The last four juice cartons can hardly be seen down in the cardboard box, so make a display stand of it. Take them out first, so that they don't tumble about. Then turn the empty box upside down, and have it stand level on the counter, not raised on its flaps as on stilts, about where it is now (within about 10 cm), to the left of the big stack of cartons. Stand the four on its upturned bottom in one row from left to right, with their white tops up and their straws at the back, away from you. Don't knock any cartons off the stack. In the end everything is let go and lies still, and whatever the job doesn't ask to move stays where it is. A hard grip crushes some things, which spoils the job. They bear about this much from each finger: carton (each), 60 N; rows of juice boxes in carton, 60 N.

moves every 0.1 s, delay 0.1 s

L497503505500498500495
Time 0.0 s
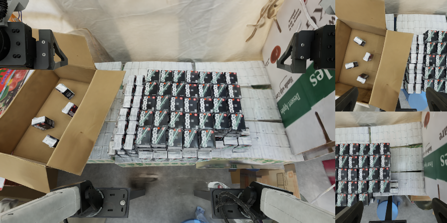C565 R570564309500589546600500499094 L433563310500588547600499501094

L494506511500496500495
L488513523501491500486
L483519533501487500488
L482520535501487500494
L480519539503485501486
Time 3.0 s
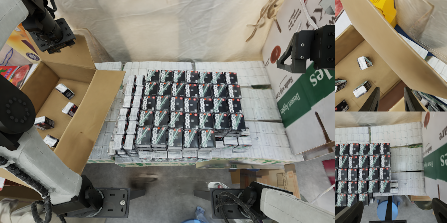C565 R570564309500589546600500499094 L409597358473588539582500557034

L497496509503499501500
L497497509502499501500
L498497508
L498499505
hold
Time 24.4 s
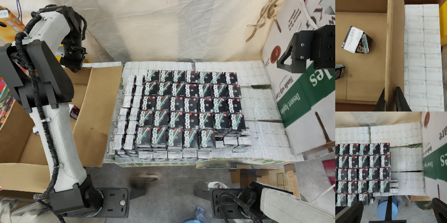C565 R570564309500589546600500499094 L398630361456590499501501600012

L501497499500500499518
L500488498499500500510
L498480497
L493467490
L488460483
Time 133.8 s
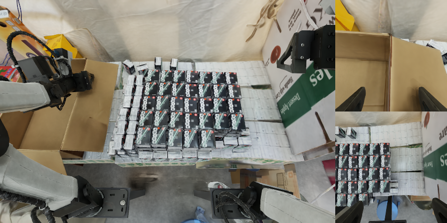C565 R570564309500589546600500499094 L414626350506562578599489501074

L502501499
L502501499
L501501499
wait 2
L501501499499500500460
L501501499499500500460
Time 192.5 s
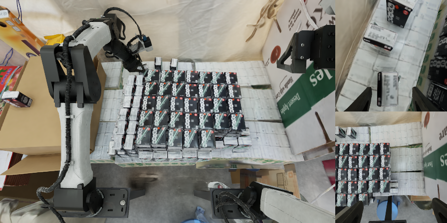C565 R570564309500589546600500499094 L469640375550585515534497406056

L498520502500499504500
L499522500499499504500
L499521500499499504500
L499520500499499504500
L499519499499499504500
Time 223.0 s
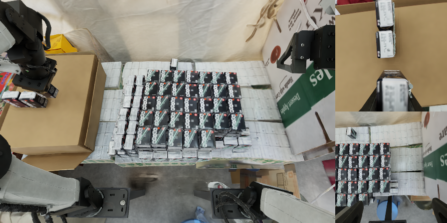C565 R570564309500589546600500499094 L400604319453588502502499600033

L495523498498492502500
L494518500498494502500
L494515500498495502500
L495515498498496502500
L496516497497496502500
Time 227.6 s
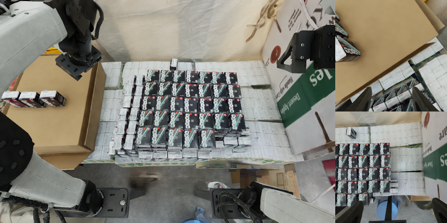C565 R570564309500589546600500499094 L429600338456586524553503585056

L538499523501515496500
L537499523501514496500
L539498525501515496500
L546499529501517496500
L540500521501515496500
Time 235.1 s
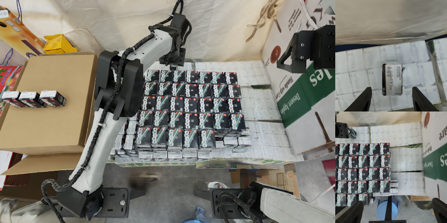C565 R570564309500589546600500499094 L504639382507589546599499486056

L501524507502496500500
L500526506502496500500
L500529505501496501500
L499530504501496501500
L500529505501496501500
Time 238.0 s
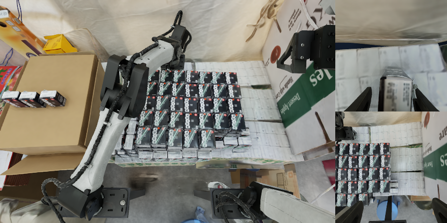C565 R570564309500589546600500499094 L504649384504588548600500492056

L500497501
L500497501
L500497501500500500495
L500497501500500500495
L500497501500500500490
L500497501500500500490
L500497501500500500490
L500497500500500500490
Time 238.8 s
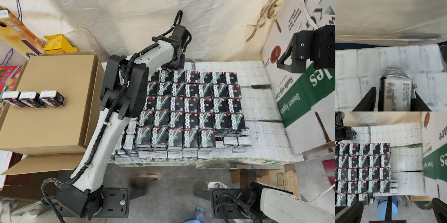C565 R570564309500589546600500499094 L504649384504588548600500492041

L500499499500500500490
L500500499500500500490
L499501499500500500490
L499501499500500500495
L499501499500500500495
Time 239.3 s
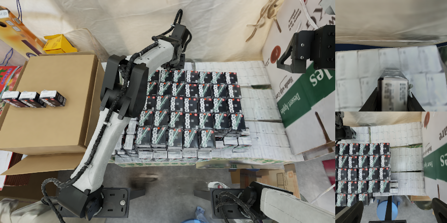C565 R570564309500589546600500499094 L504648385504588548600500492033

L500501498500500500495
L500501499500500500505
L500493499
L499485499
L499465499
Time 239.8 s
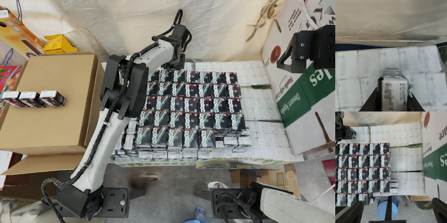C565 R570564309500589546600500499094 L504648385504587548600500492033

L499445499
L501423501505495496500
L503430505508495495500
L501425504511492493500
L498425502513487492500
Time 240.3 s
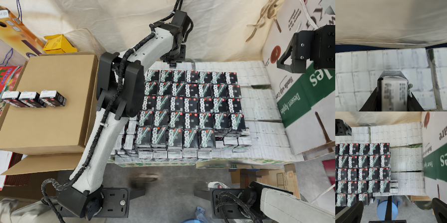C565 R570564309500589546600500499094 L504631384505586551600497494033

L494423498513483492500
L483424490511478493500
L473425484508475495500
L464442477502475498500
L460458475497477501500
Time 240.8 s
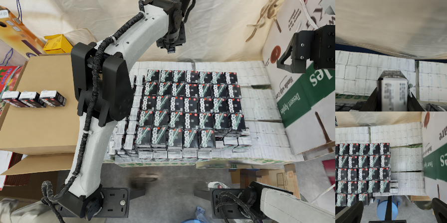C565 R570564309500589546600500499094 L499606380498581559598490516033

L458471473494479503500
L457477472493480503500
L453473473494479503500
L451466473497479502500
L463469481499484502500
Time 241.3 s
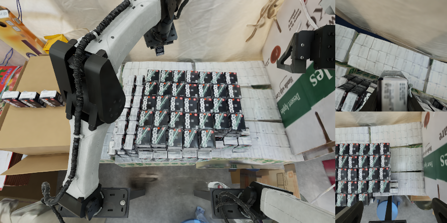C565 R570564309500589546600500499094 L486602369484587546593498537033

L464472480500484502500
L462481476499483502500
L457485472498481502500
L463486478499485502500
L462486479501484502500
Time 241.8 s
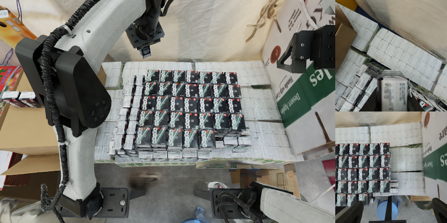C565 R570564309500589546600500499094 L473597361476589539585500553033

L461489477502483502500
L457492473502482502500
L466489483504485502500
L466487486505484502500
L465489485506484502500
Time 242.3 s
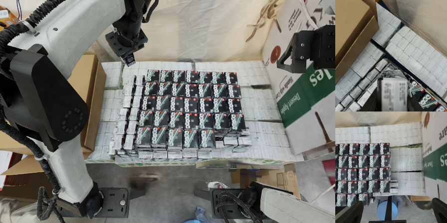C565 R570564309500589546600500499094 L461596352469589533575502566033

L459493479504482502500
L466491485505485502500
L466489487506484502500
L465491483505484502500
L459493478504482502500
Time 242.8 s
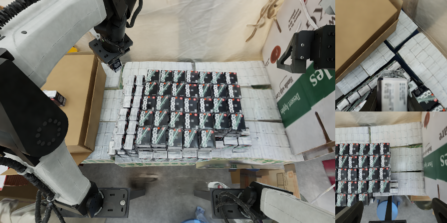C565 R570564309500589546600500499094 L450597343464589527563502578033

L466492484504485503500
L466491484505485503500
L466493481504485503500
L460495475503483503500
L465493482503485503500
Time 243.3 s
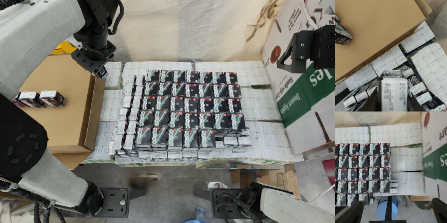C565 R570564309500589546600500499094 L437597334459589520547502588033

L466493483503485504500
L465494481503485504500
L459497474501483503500
L466494480502486504500
L467496481502484504500
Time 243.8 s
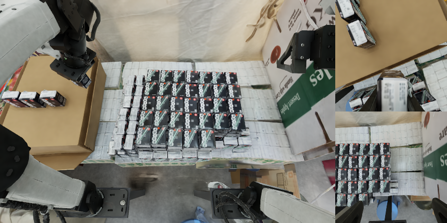C565 R570564309500589546600500499094 L424597326456589513530501595033

L468501479502481504500
L471503479501482503500
L474511483501479504500
L482517489501477504500
L488525493501480504500
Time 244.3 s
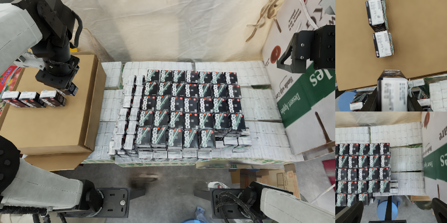C565 R570564309500589546600500499094 L417600320454589505512501599033

L490529496500484504500
L491531498498489504500
L492524500498492504500
L492519501498494504500
L492517500498496504500
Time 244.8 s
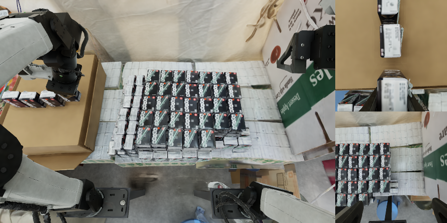C565 R570564309500589546600500499094 L416608320454589501498497600033

L492518499497497504500
L492518498496497504500
L492517499496497504500
L492517498496497504500
L492517497496498504500
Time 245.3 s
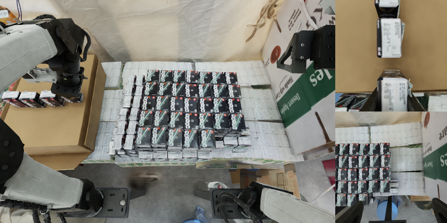C565 R570564309500589546600500499094 L416612320454589501497497600033

L492513497496498504500
L492510497496498504500
L492508498496498504500
L492508497495498504500
L492508496495498504500
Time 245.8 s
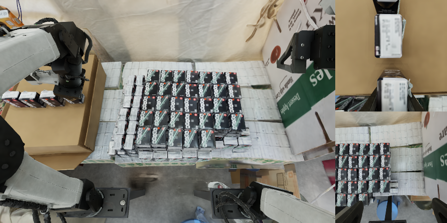C565 R570564309500589546600500499094 L416614320454589502496496600033

L492508496495498504500
L494506496496498503500
L496502497498499502500
L498500498
L499500498
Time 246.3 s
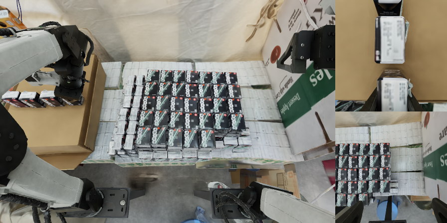C565 R570564309500589546600500499094 L414616320451587498495499600033

L500500498
hold
hold
L501500498
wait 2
L501500499499500499524
L500499499499500499524
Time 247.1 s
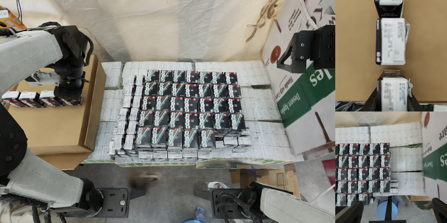C565 R570564309500589546600500499094 L414616320451587498495499600042

L501498499499500499515
L501497499
L501491500
L501486501
L501472502
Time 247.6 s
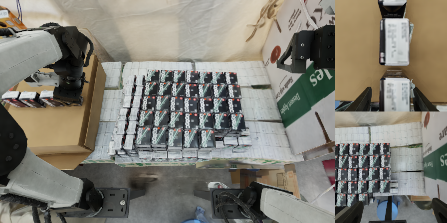C565 R570564309500589546600500499094 L414615318451587496495502600056

L500458504
L500445501504500500500
L501438496504500500500
L501433489504500500500
L501428487504500500500
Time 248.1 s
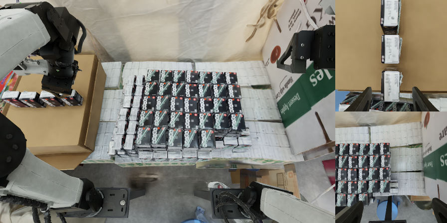C565 R570564309500589546600500499094 L414600320451587498495500600056

L501435485503500500500
L501445485
L501464485
L501478488
L501487491
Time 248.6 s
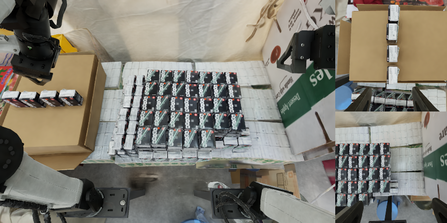C565 R570564309500589546600500499094 L414584317450587499495499600056

L501488495
L501488498504500500500
L500488499505500500500
L500489500505500500500
L500490500505500500500
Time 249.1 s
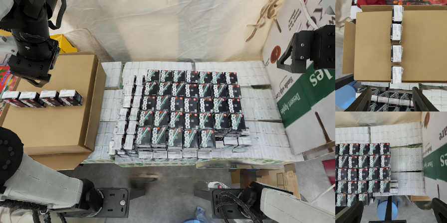C565 R570564309500589546600500499094 L414582316450587498495499600056

L501494500503500500500
L501498501
hold
L500502501
L500503501
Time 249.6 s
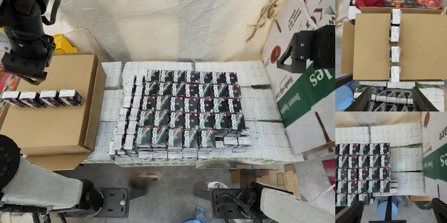C565 R570564309500589546600500499094 L414580316450587501495495600056

L501503501
L501503501
L500503501
L500503501
L501503501
L500502501
L500503501
L500502501
L500502501
L500502501
L500502501
L500502501
L501502501
L500502500
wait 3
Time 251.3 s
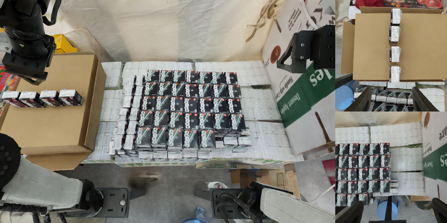C565 R570564309500589546600500499094 L414580316450587501495496600056

hold
hold
hold
hold
hold
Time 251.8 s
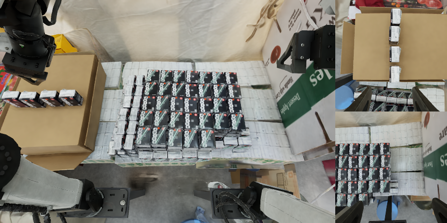C565 R570564309500589546600500499094 L414580316450587501495496600056

done
